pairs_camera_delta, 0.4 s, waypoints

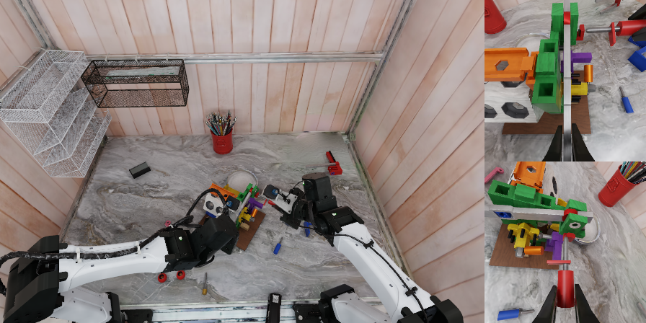R 106 130 789, -54 0 84, 44 -85 29, 16. L -32 190 774, 39 -12 91, 86 40 -32, 8. Camera 858, -1 -63 -77

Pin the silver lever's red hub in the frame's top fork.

R: position x=-4 y=-12 z=-2 rotation rx=+0.9 ry=+0.1 rz=+1.3 grip=-15 | L: position x=+4 y=-2 z=+4 rotation rx=+0.7 ry=+1.5 rz=-1.5 grip=-8
